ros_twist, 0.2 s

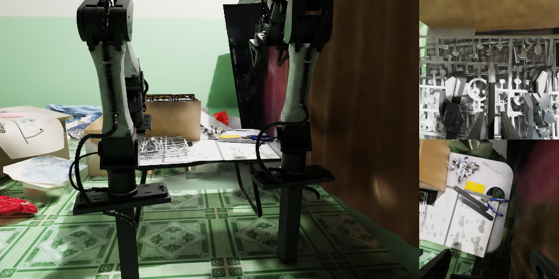R 282 -271 290, 46 2 -89, 7 -100 1, 90. L 311 169 45, 48 -5 -88, -15 -99 -2, 18. Camera -696 211 315, 93 -27 -26, -28 -96 -1

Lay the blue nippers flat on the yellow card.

right_twist: {linear: {x: 0.047, y: -0.012, z: -0.100}, angular: {x: -0.15, y: 0.04, z: 0.67}}
right_gripper: {position: 0.080}
left_twist: {linear: {x: -0.019, y: 0.006, z: 0.118}, angular: {x: 0.01, y: 0.03, z: 0.03}}
left_gripper: {position: 0.028}
